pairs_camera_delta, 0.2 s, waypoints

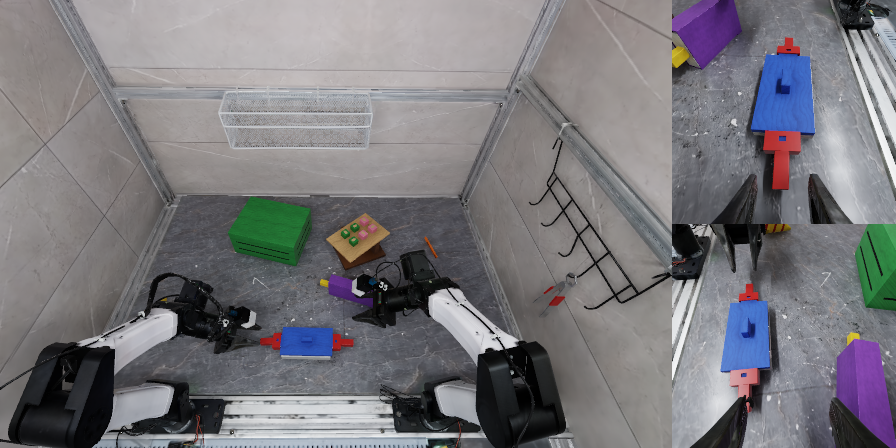R 59 213 807, -83 29 48, 11 -76 64, 57. L -210 290 812, 83 34 44, 4 76 -65, 36. Camera 877, 1 -65 -76

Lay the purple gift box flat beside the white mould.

R: position x=+19 y=-23 z=+26 rotation rx=-2.4 ry=+9.7 rz=+0.6 grip=+1 | L: position x=+2 y=-4 z=-2 rotation rx=-0.3 ry=+1.1 rz=-0.6 grip=+1
